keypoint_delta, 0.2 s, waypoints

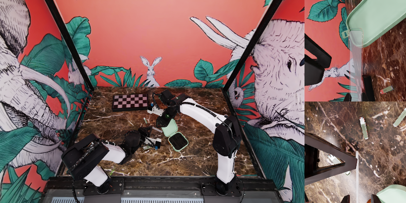R 41 734 421, -43 90 -4, 44 25 86, 22. L -6 769 416, 54 29 79, -15 96 -25, 11. Camera 880, 0 78 63, 100 -1 0

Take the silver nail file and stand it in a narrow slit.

R499501498497498495501501502 L502497501503485503499506497
